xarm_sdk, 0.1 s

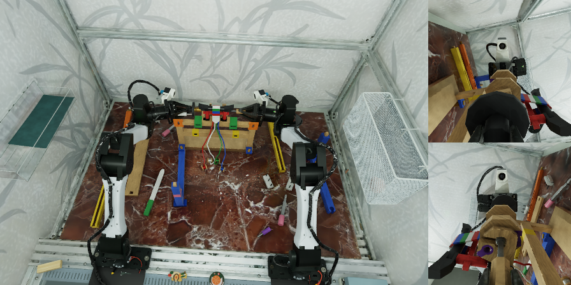R 542 -99 196, 8 100 2, 16 1 -99, 17. L 546 124 190, 23 -97 2, -20 -2 98, 22. Camera -155 -23 967, 57 3 -82, 6 -100 0
right.set_servo_cartesian([542.0, -98.7, 195.5, -88.8, -9.4, -4.6])
right.set_gripper_position(158)
left.set_servo_cartesian([545.6, 123.6, 190.3, 88.7, -11.5, 13.7])
left.set_gripper_position(207)

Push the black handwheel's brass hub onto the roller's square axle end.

right.set_servo_cartesian([542.0, -98.7, 195.5, -88.8, -9.5, -4.6])
right.set_gripper_position(0)
left.set_servo_cartesian([540.1, 126.6, 195.3, 88.9, -10.5, 12.7])
left.set_gripper_position(0)
